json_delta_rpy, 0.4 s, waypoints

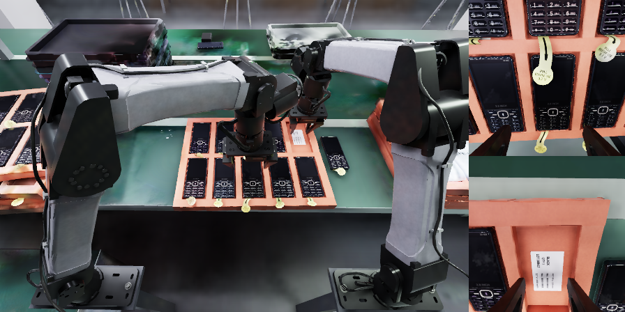R 418 -194 47, 3 1 -100, 2 -100 -1, 46. L 259 -32 86, 5 -5 -100, 0 -100 5, 74. Camera -64 0 537, 61 1 -79, 1 -100 0

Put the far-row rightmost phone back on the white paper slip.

{"right": {"position": {"x": -10.2, "y": -23.3, "z": 46.1}, "rotation": {"roll": 1.2, "pitch": -5.6, "yaw": 0.0}, "grip": 0.80}, "left": {"position": {"x": 5.9, "y": 67.8, "z": 41.6}, "rotation": {"roll": -1.0, "pitch": -4.4, "yaw": 0.2}, "grip": 1.00}}
